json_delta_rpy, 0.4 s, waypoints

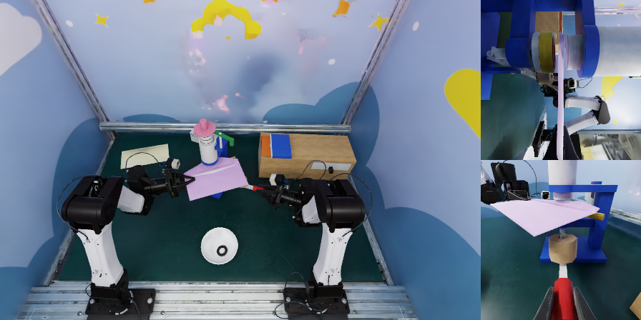R 367 -145 98, 39 91 -9, 92 -40 0, 20. L 374 115 146, 23 -97 -1, -1 -1 100, 2. Camera -131 -47 880, 63 -2 -77, -1 -100 2

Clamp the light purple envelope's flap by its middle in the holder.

{"right": {"position": {"x": 7.4, "y": -4.6, "z": -12.1}, "rotation": {"roll": -2.8, "pitch": 0.9, "yaw": -0.4}, "grip": 0.19}, "left": {"grip": 0.00}}
